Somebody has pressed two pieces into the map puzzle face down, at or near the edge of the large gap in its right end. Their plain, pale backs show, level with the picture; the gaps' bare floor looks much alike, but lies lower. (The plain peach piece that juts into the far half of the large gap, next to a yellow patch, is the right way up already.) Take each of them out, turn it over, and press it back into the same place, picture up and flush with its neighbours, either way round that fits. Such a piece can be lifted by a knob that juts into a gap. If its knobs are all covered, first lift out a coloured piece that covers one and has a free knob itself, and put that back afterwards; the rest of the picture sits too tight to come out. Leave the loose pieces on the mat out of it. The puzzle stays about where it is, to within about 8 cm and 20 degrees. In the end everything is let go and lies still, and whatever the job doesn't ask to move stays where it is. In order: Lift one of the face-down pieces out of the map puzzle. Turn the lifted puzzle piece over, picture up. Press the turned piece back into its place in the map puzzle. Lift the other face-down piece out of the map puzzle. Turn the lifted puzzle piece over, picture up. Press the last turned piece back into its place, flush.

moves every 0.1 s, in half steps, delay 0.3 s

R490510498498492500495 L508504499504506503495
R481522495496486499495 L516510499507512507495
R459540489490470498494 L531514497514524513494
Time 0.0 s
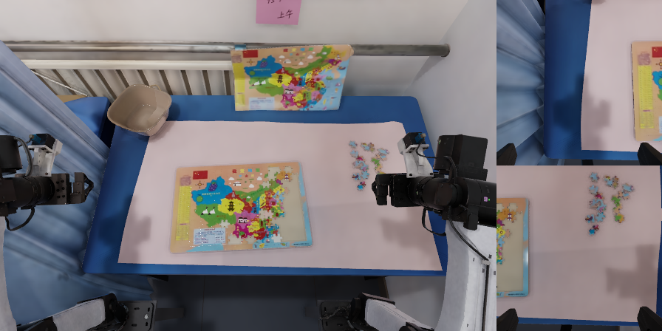C563 R582651316500589546600499502095 L390652318499589545600500502095

R442550484488458498494 L545510498523536520494
R430552482488452498494 L551506501528542523494
R426552481490448498494 L550504505532544526494
R424548483490448498494 L549504510534542526494
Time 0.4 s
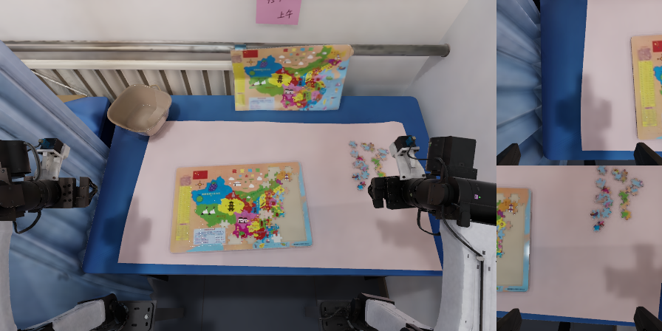C563 R579656316497591542600499510088 L393656317500589545600502496088

R424548483490448498494 L549504512534542526494
R424546481490448498494 L550502515534542526494
R424550481490448496494 L548500514534542526494
R424552481489448496494 L550498515534542526494
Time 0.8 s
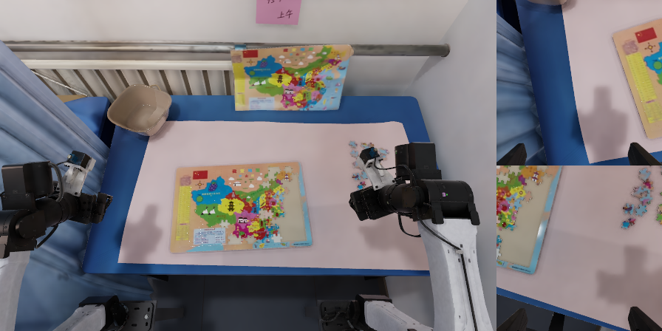C563 R566666313489594532593498537078 L403661314503583556595516472078

R426554481489448494494 L551498513534542526494
R428558481487450494494 L551498513534542524494
R430560482487450492494 L551498511534542524494
R434560483488450490494 L553498511534542524494
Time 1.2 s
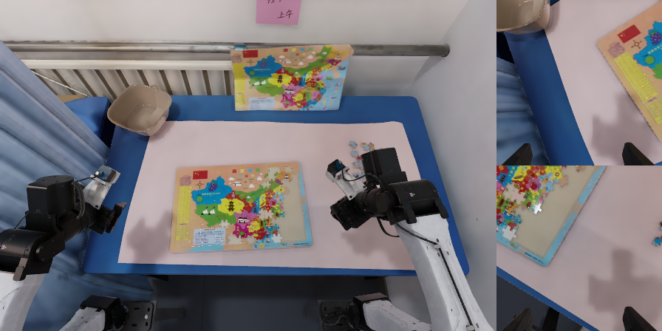C563 R554674310485596523579498561070 L412665314507576564584531454069

R436562483490450488494 L555496512536542525494
R440564482490450486494 L555496512537542523494
R443566480490450486494 L555494512537542523494
R446568483493450485494 L555492510535542522494
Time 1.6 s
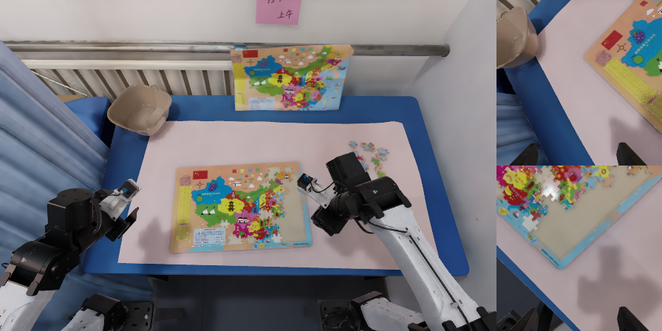C563 R543683308484598513560499580061 L421668313515569571567546441060

R448572483493450485494 L559494510535542522494
R454576484495450483494 L559496508535542520494
R458578485495450483494 L558496506537542521494
R468582486497450483494 L558494506537544521494
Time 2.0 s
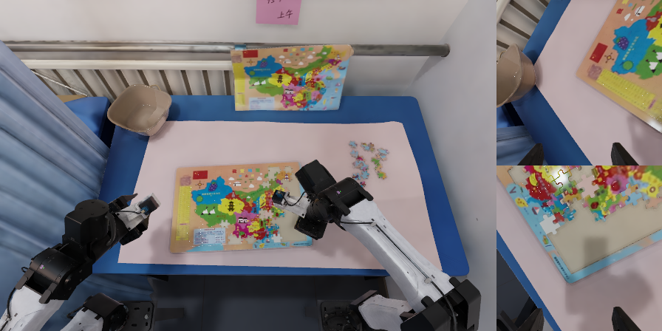C563 R532693305489599506538499593053 L429672313523563574547560435052

R473586489497450483494 L560492506537544519494
R487578492496454485494 L562494507537544519494
R495568495498460486494 L562498505535546518494
R499550494500472490494 L564502503535548518494
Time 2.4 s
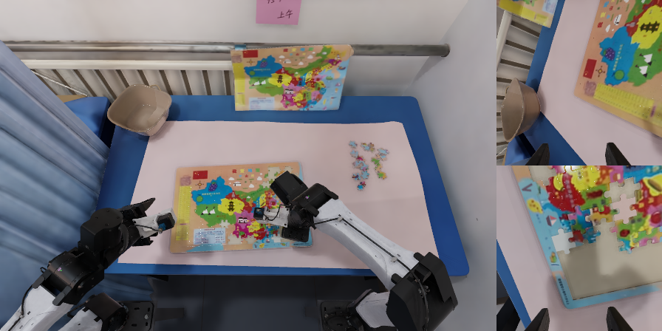C563 R525706304495600503514498599044 L437676312532557575525572435043

R499538492499482494494 L567504501533548518494
R500530488497490495500 L567508499533550518494
R502526486495494495500 L565510497533550518494
R505520485493494495500 L559514498536550516494
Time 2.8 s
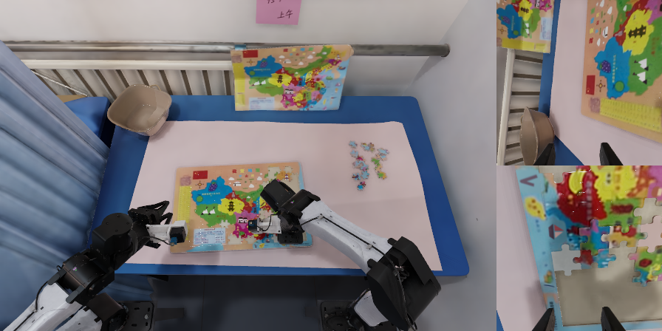C563 R524714304499600503500497600037 L443680312540553575506580440035

R507514483493496495500 L558518496536552516494
R509510483493496495500 L547514496532548514494
R509510481493496495500 L537508498529542509494
R511510482491496492500 L538504501524530504494
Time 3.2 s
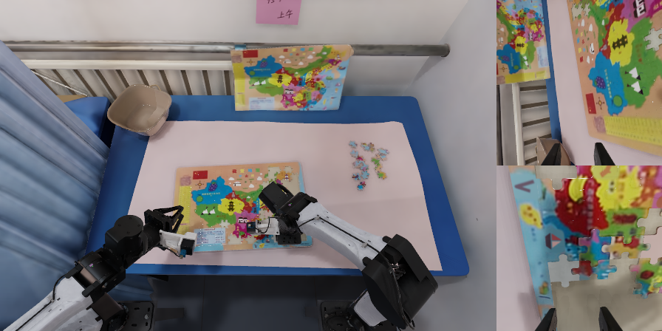C563 R522716305498600505498495600035 L451687312551550569481586452025

R511510482491496492500 L540506501518520499494
R509508481491498492500 L542506501513512496494
R509506485493498495500 L538502501511508494495
R508502489 L532496503509504493500
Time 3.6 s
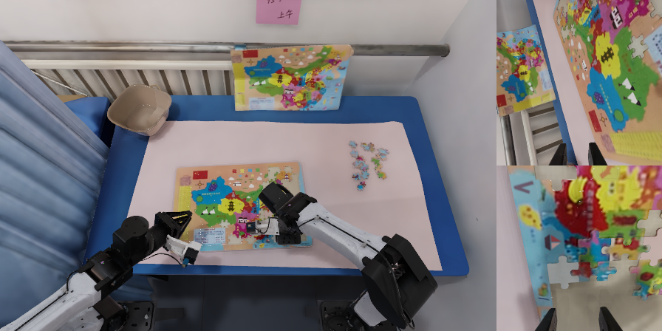C563 R522717304499600504497496600035 L455693311558549565468587463017

R505500495 L523494506509502493500
R503502496 L521496506507500493500
R502502498 L520498503505500495500
L520500501505500495500
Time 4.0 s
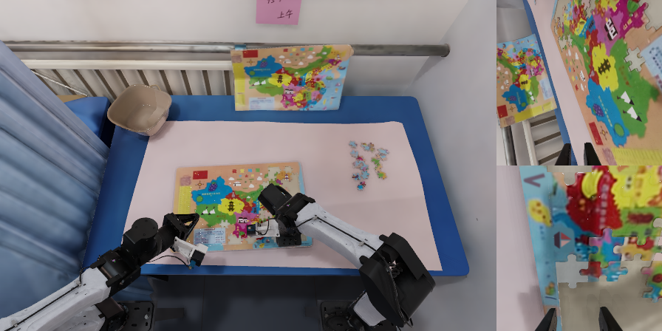C563 R523717303501600502496498600035 L460695311561548564467588466012

L518500501503500494500
L514496502503500492500
L510494502503500492500
L508490501503500494500
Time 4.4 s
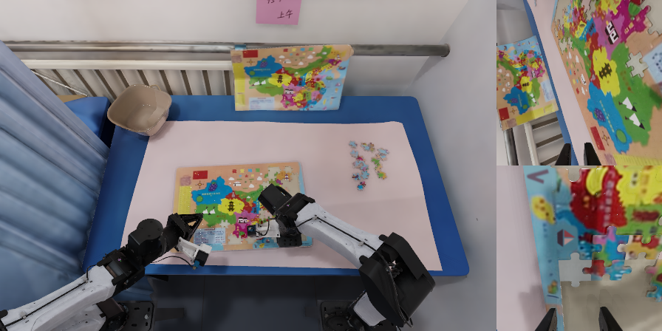C563 R524718302501600501496499600035 L462697311561547564466588467012

L508492499
L508492499
L508492499
L506492501
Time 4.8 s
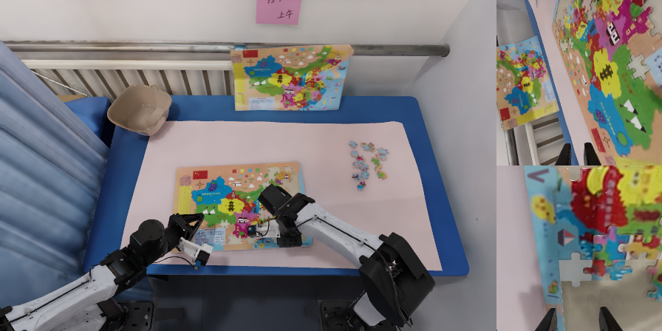C563 R524718302501600501496499600035 L462697312561546565467589468012

L504494501
L502496500
hold
hold
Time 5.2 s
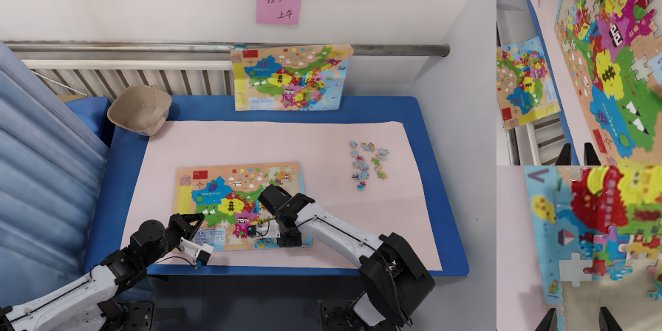C563 R524718302501600501496499600035 L463696312561545565468589468012

hold
R500506502500500500495
R500510502498500500495
R500510502498500500494
R496512501500500502494
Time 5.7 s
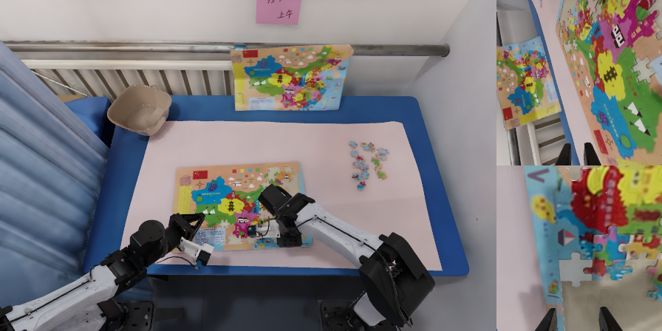C563 R524718302501600501496499600034 L463696312562545565469590468012

R494512501502500502494
R494514501502500502494
R494512501502500502494
R493506503502502502494
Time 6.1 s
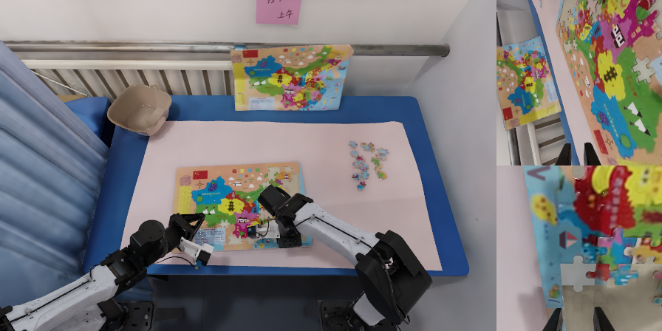C563 R524719302502600500495501600025 L463696312562545565469590468012

R495502503502502502494
R495500505502502502494
R495500503502502502495
R495500503
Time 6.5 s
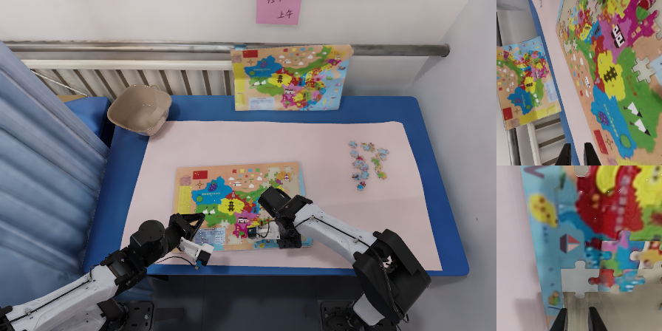C563 R524721301502600500495501600017 L463696312562545565469590468012

R495500503
hold
hold
hold
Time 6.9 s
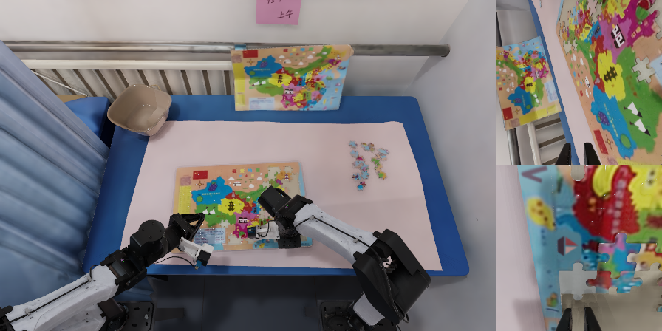C563 R524721302501600500495500600012 L463696312562545565469590468012

R498502500
R498504500
R498506498
R498510498
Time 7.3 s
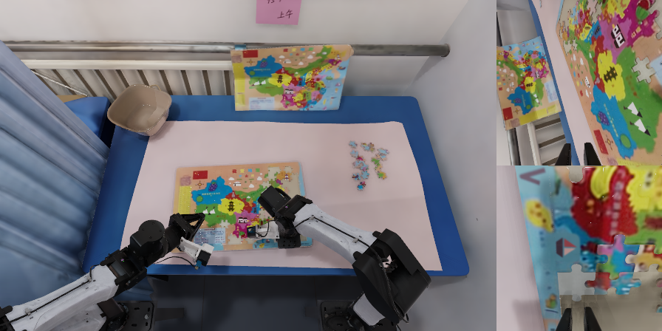C563 R523721302501600500496500600012 L463696312562545565469590468012

R498512498
R498512498
R498510498
R501506496
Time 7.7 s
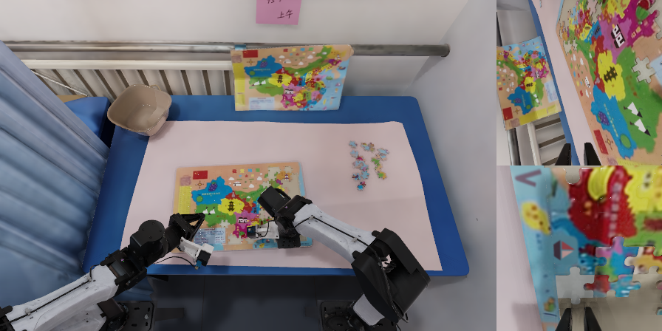C563 R523722302501600500496500600012 L463696312562545565469590468012

R499504496
R496502497
R494502497
R492500497
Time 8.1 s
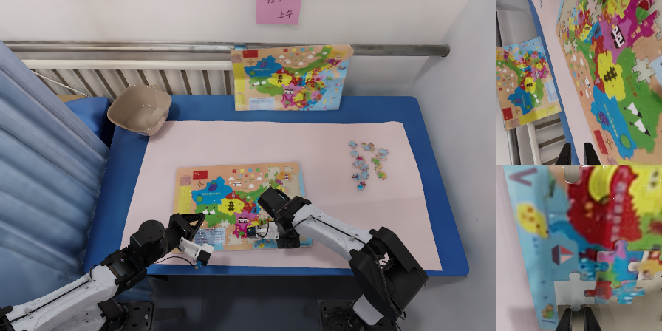C563 R523723302501600500497500600012 L463696312562545565469590468012

R492500497
R492500497
R492500497
R492500497
R494500499
hold
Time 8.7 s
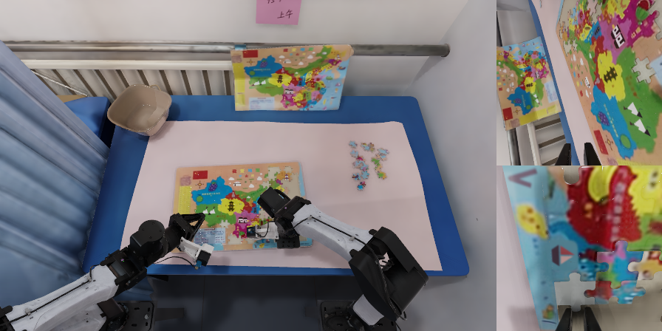C563 R523723302501600500497500600011 L463696312562545565469590468012

hold
hold
hold
hold
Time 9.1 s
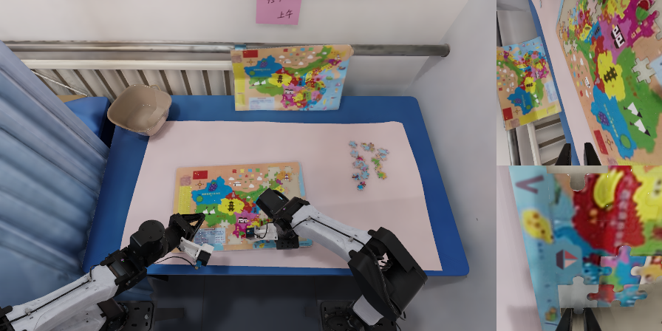C563 R522723302501600500496500600011 L463696312562545565469590468012

R500502502
hold
R500502500500500500495
R500502500500500500495
R500502502502500500495
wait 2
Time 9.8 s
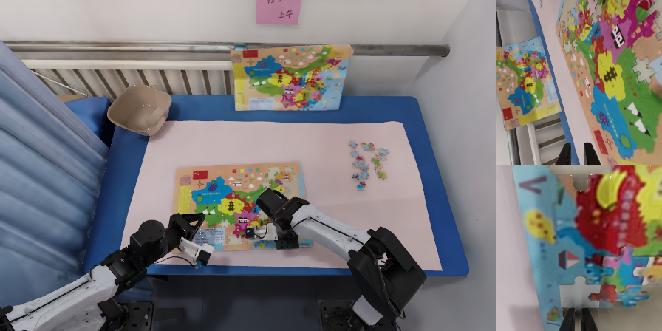C563 R522723301501600500496500600005 L463696312562545565469589468012

hold
R502500500500500500507
R504498499
R502494500
R502490500
R502482500
R502474502
R501458504502510500500
R503442509502522500500
R504428521502536500500
R509420530502544500500
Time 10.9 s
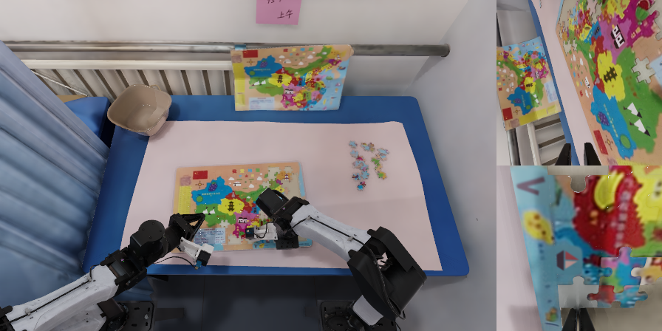C563 R522723301501600499497501600004 L463696312562545565469589468012

R514422539500550498500
R521428544498554498500
R524438547497556495500 L524498502505500495500
R527450545495554495500 L546498502510500490500
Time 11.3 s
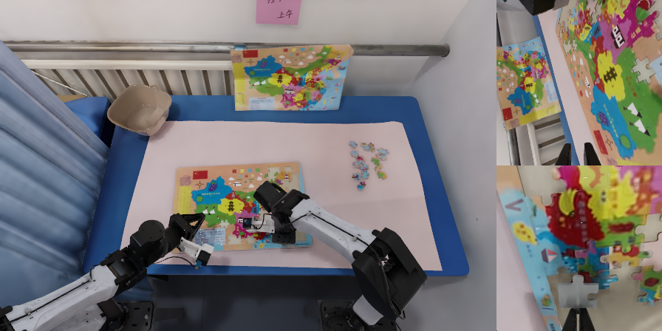C563 R520715306500600501514499599004 L463696312562545565469589468012

R528462537493550495500 L572494504515500484500
R527464533493544495500 L583484510520496477500
R523464530495540495500 L588468519525492472500
R521464530495538495500 L591452526528490466500
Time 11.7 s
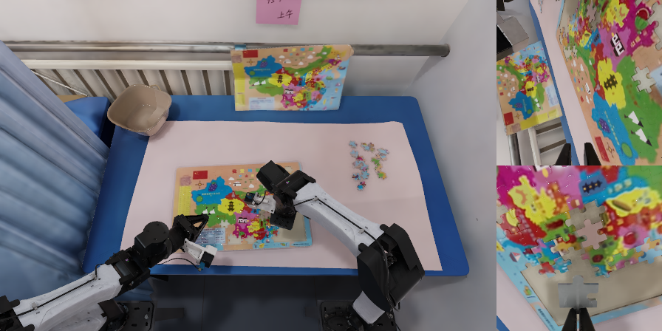C563 R521707316499600502539498592004 L469699310564544563467590470012

R521464530495538495500 L593442528531490463500
R523464530497538495500 L589442526529490462500
R524466524496534497500 L588450521529490462500
R523468518496530497500 L588456517527492462500
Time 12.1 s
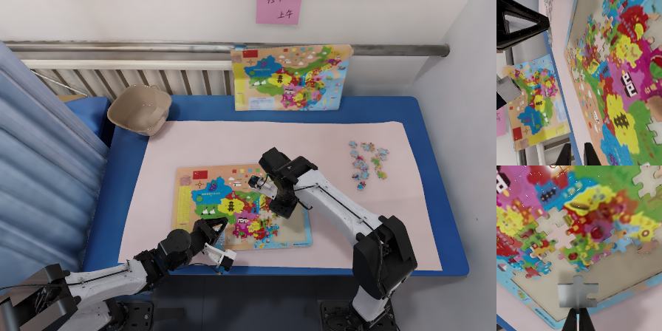C563 R522704322500600501555499584004 L483700310568534565473594479012

R522468516497528495500 L587462515527492464500
R515474505497520495500 L573478513524492466500
R511480496496514497500 L563490511526492468500
R512484490497508495500 L549496525518492477500
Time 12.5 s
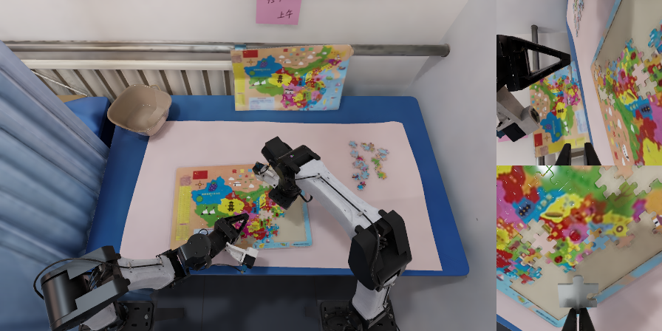C563 R523701327500600501566499575004 L499698312571517568485598490012

R512486492496504497500 L539492533513494482500
R511484494 L530480538509494485500
R511484496 L524486535506496489500
R509486495 L517506531503496496500
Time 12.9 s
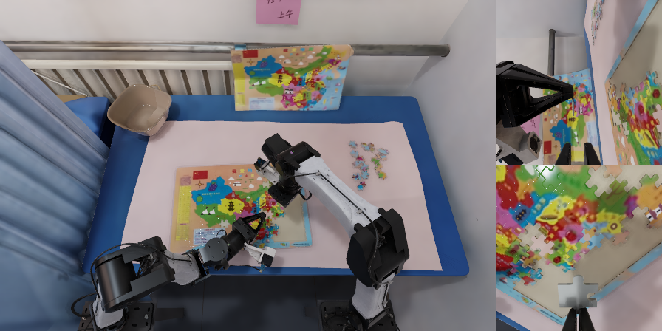C563 R523700327500600500570499572004 L509700314572506569494600497012

R509486495 L504518523
R509486497 L503520519
R506488499 L505520517
R504490499 L509520520
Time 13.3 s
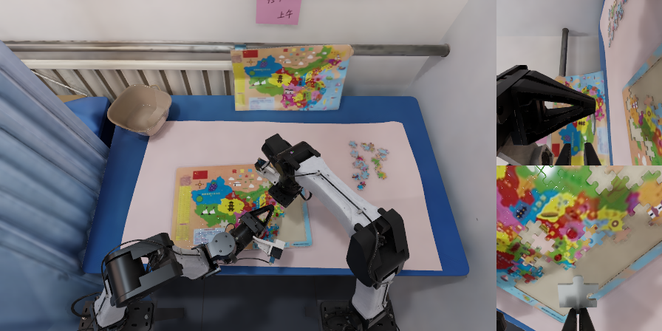C563 R523700326501600499570500571004 L514695319571499570501600501012

R504490501 L509524520
R504492501 L507528519497498506500
R502492500 L505530519497498506500
R502494500 L502528514497496506500
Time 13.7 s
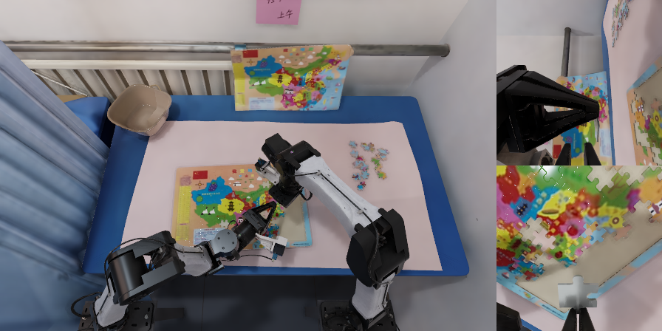C563 R524699326501600499570500571004 L516694321571497570502600502012

R502494502 L498528512497496506500
R502494502 L497528508497498506500
R502494502 L495526507
R502496502 L495526507
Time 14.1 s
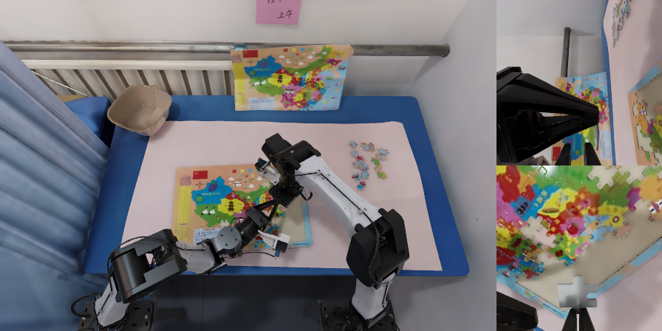C563 R524699326502600498570500571004 L518695322571498570501600502012

R502496500 L495524507
R502496500 L495520507
R502496502 L497512506
hold
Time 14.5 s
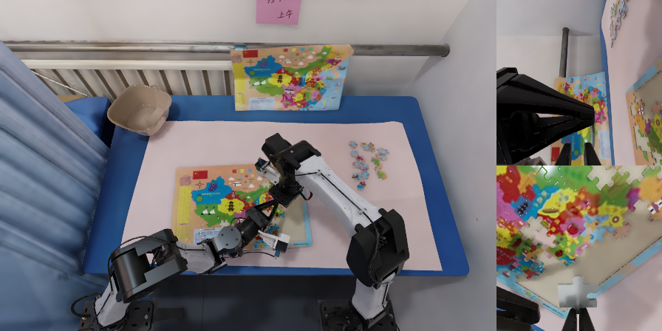C563 R524699326501600498570500571004 L517696323571499570500600501012

hold
hold
hold
R499498492
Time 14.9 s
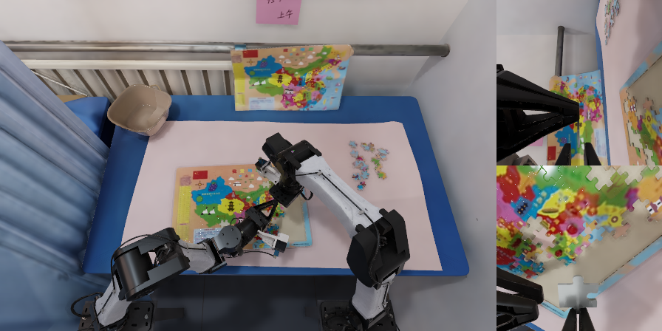C563 R524699326501600499570500571004 L517698323571501571498600501012

R498498486
R497500483
R496506479
R492514478
R489516480
R487516482
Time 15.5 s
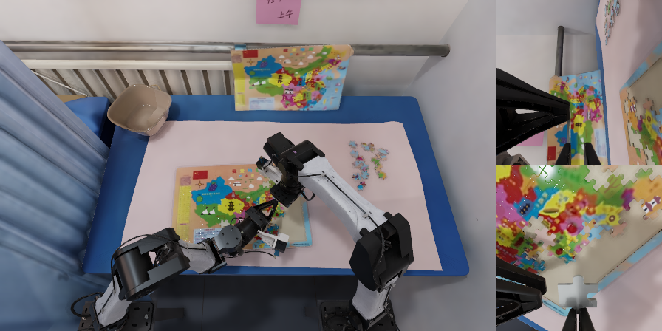C563 R524696325500600501571499570004 L517698323571501571499600501012

R489514482
R491514484
R492512486
R493512491
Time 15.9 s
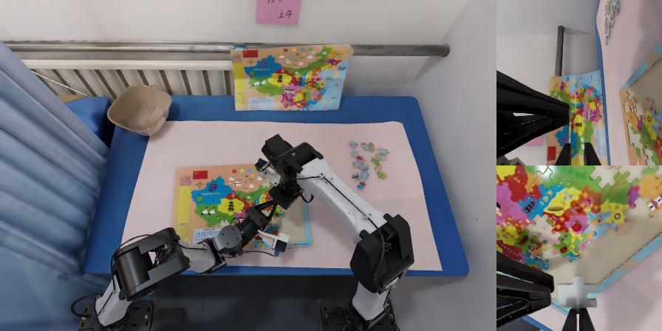C563 R523697324500600500571500570004 L517698323571501571499600501012

R495512491
R495512491
R495512491
R495510493
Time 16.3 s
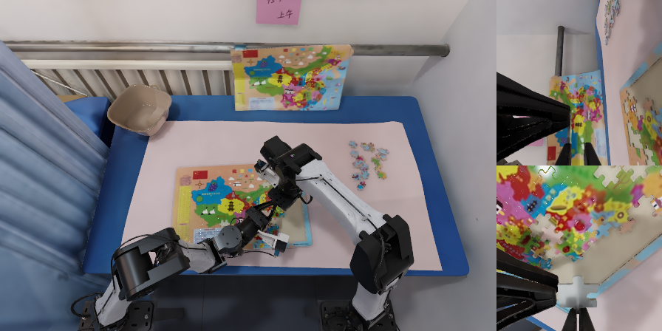C563 R523697323501600500571500570004 L517698323571501571499600501012

R496506497
R498504500
hold
hold
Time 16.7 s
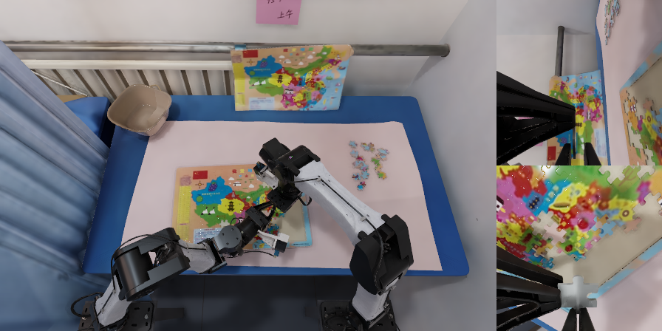C563 R522698322501600499571500571004 L517698323571501571499600501012

hold
hold
R498500500
R496502497
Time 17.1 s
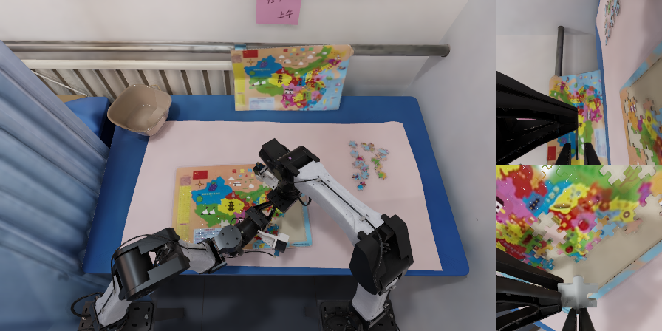C563 R522698322501600499571500571004 L517698323571500571499600501012

R496500497
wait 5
L500500498500500500495
L500500498500500498495
L500500500500500498495
hold
